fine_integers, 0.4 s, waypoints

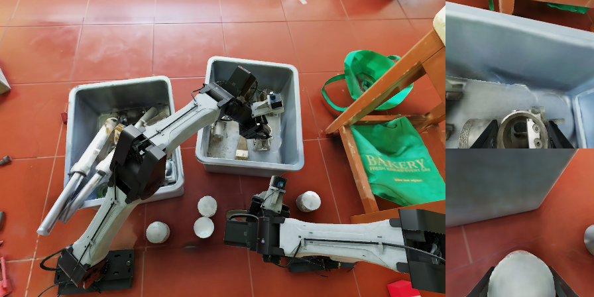R 137 -172 48, 60 -24 -77, -37 -93 0, 56. L 355 -192 88, -18 -75 -63, -98 9 17, 54. Camera 40 -2 719, 38 -7 -92, -8 -100 5
13669,-17246,4795,27892,-5345,10117,5607,35499,-19243,8762,16346,-16565,5879,5434

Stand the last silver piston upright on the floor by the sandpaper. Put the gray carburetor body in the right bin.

13234,-17458,3718,27941,-5115,9548,1609,34426,-19454,7324,15951,-16373,5137,1327
